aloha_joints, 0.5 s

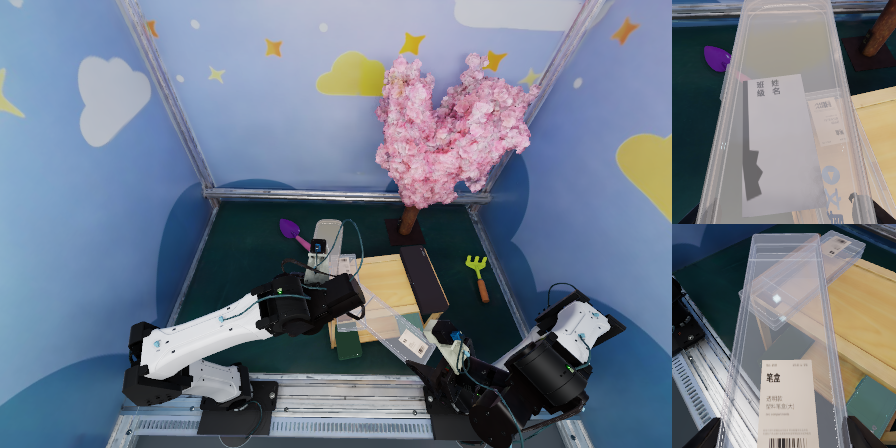R joints 123 45 64 -84 54 61, 47 -130 293, 53 65 -54, 76 -65 -3, 71. L joints -71 77 88 -75 -44 -57, 199 85 313, 77 -7 -63, -6 -100 3, 75. Camera -123 57 899, 64 -1 -77, 1 -100 2
[-1.233, 1.339, 1.532, -1.310, -0.773, -1.003, 0.82, 2.150, 0.782, 1.123, -1.466, 0.936, 1.070, 0.78]

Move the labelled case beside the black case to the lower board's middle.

[-1.317, 1.646, 1.800, -1.437, -0.855, -1.264, 0.66, 2.290, 0.835, 1.022, -1.207, 0.888, 0.949, 0.62]
